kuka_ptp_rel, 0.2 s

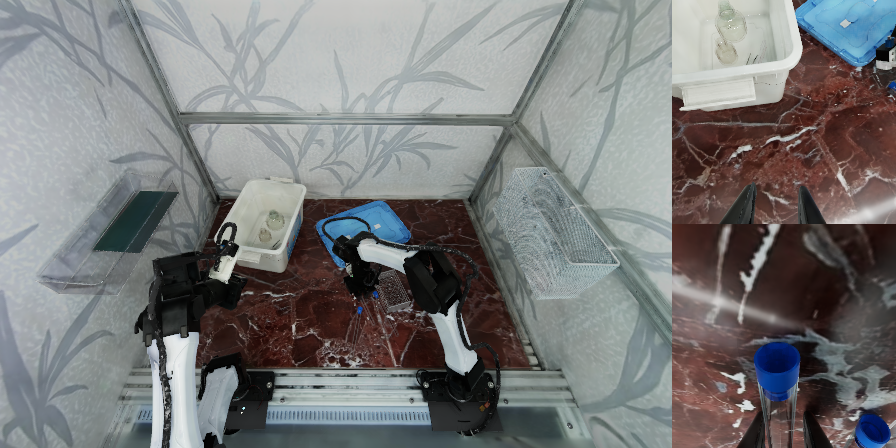R joints 42 126 93 -69 -4 20, 264 -54 14, -21 -8 -97, 36 -93 0, 23. L joints 14 41 58 -67 23 25, 196 283 252, 67 -24 -71, -34 -94 -1, 26. Camera -144 33 884, 64 0 -77, 0 -100 0

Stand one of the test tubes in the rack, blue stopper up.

R: PTP_REL {A1 -0.05, A2 0.00, A3 0.00, A4 -0.03, A5 -0.03, A6 -0.06}
R: GRIP(17.3)
L: GRIP(26.4)
